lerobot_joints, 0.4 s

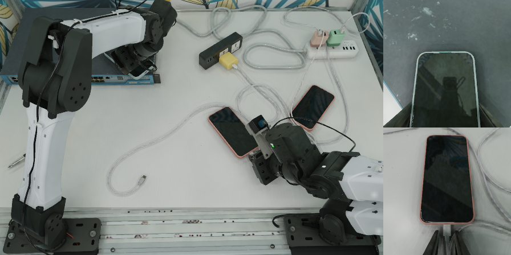R joints 44 55 6 -2 9 9, 183 -164 18, 55 33 -77, 52 -85 1, 19. L joints -28 130 103 -48 -39 -68, 480 174 68, 45 47 -76, 71 -70 -1, 74. Camera -141 2 714, 51 -1 -86, -2 -100 -1
{"right_j1.pos": 44.2, "right_j2.pos": 54.5, "right_j3.pos": 6.4, "right_j4.pos": -1.7, "right_j5.pos": 9.0, "right_j6.pos": 8.5, "right_grip.pos": 21, "left_j1.pos": -27.8, "left_j2.pos": 130.1, "left_j3.pos": 102.8, "left_j4.pos": -48.1, "left_j5.pos": -38.7, "left_j6.pos": -68.0, "left_grip.pos": 80}

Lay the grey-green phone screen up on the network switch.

{"right_j1.pos": 44.2, "right_j2.pos": 54.5, "right_j3.pos": 6.4, "right_j4.pos": -1.7, "right_j5.pos": 9.0, "right_j6.pos": 8.5, "right_grip.pos": 21, "left_j1.pos": -27.6, "left_j2.pos": 130.9, "left_j3.pos": 101.8, "left_j4.pos": -47.0, "left_j5.pos": -37.8, "left_j6.pos": -67.4, "left_grip.pos": 71}
